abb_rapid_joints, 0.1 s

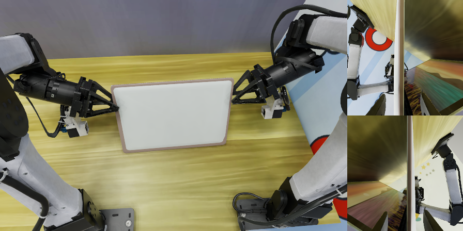R joints -10 114 79 -91 -52 86, 281 -146 134, -20 85 -49, -84 10 53, 41. L joints 18 113 73 -92 57 -80, 271 169 136, -9 -90 -42, 82 17 -54, 41. Camera 7 48 590, 44 -6 -90, -7 -100 3
T_ROB_R: MoveAbsJ [-10.4,114.0,79.2,-91.3,-52.3,85.7], vmax, fine, tool0;
T_ROB_R: g_MoveTo 41.5;
T_ROB_L: MoveAbsJ [18.2,112.8,73.4,-92.0,56.7,-80.3], vmax, fine, tool0;
T_ROB_L: g_MoveTo 41.0;

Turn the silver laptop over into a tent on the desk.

T_ROB_R: MoveAbsJ [-11.5,112.2,79.9,-91.8,-46.8,84.7], vmax, fine, tool0;
T_ROB_R: g_MoveTo 42.0;
T_ROB_L: MoveAbsJ [19.9,111.5,74.8,-93.0,50.6,-77.1], vmax, fine, tool0;
T_ROB_L: g_MoveTo 42.4;
